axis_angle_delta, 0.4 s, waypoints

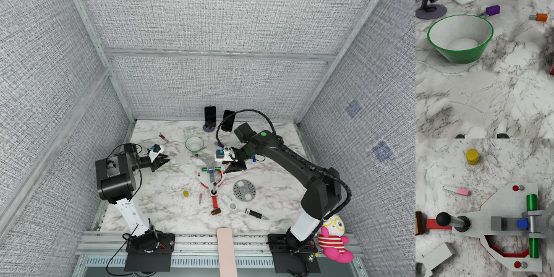R 281 -18 182, -8 57 -82, 99 13 -1, 42. L 389 287 74, 44 -81 -39, -88 -47 -1, 23. Camera -100 82 882, 62 -2 -79, 0 -100 2

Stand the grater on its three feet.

right position: 0.1 4.8 -10.5; rotation: 0.08 -0.36 -0.93 1.2; gripper: 4.2
left position: 0.0 0.0 0.0; gripper: 2.2
